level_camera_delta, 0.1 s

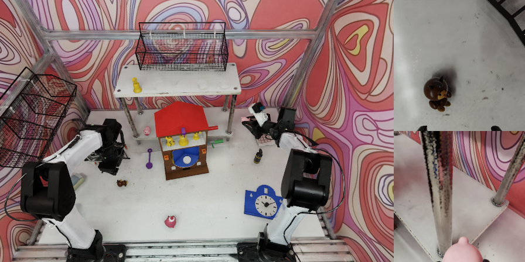R 216 684 608, -67 35 66, 67 -9 73, 25. L -346 776 426, -8 100 -1, 9 2 100, 44. Camera 873, 0 78 63, 100 1 0

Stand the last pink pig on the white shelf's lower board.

R503515540500478503495 L504523480486487494501
